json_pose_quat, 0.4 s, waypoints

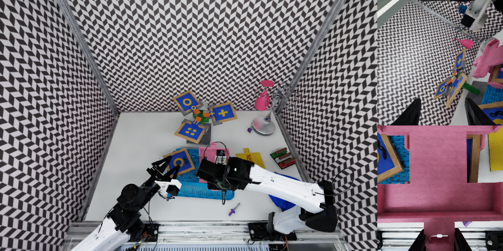R 158 -53 208, 35 3 -94, -3 -100 -4, 32. L 198 125 292, 73 -66 17, -23 -46 -86, 57. Camera -107 58 905, 63 1 -78, -1 -100 -1
{"right": {"position": [0.158, -0.053, 0.208], "rotation": [0.019, -0.984, 0.020, -0.177], "gripper": 0.032}, "left": {"position": [0.198, 0.125, 0.292], "rotation": [0.120, -0.403, 0.504, -0.755], "gripper": 0.057}}

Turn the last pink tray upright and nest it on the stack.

{"right": {"position": [0.161, -0.057, 0.191], "rotation": [-0.017, -0.979, 0.028, -0.203], "gripper": 0.000}, "left": {"rotation": [0.120, -0.405, 0.508, -0.751], "gripper": 0.058}}
